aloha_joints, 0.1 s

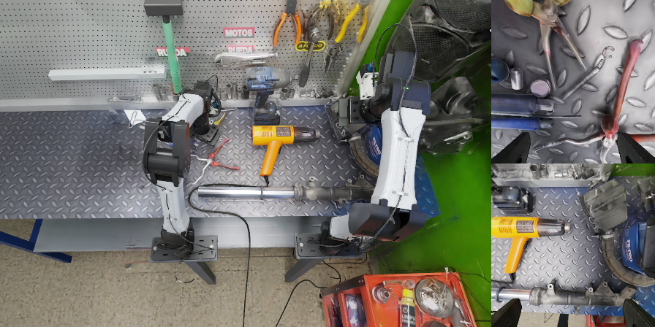R joints -12 78 99 -83 -6 -11, 282 -273 321, 48 0 -88, 1 -100 0, 92. L joints -9 112 83 -58 -3 17, 374 179 67, 7 4 -100, -44 -89 -7, 80. Camera -196 45 949, 47 -2 -88, -2 -100 1
[-0.160, 1.956, 1.452, -1.007, -0.050, 0.305, 0.87, -0.205, 1.358, 1.734, -1.452, -0.096, -0.194, 1.00]

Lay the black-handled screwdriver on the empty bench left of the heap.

[-0.116, 1.998, 1.550, -1.054, -0.032, 0.061, 0.87, -0.205, 1.358, 1.734, -1.452, -0.096, -0.194, 1.00]
